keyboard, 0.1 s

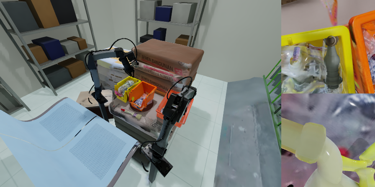R 306 738 623, -9 99 13, 35 -9 93, 69. L -81 613 955, 35 94 -2, 58 -23 -78, 36. Camera 841, 0 66 75, 100 0 0

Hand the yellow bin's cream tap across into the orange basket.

R> f1 x40 L> x1
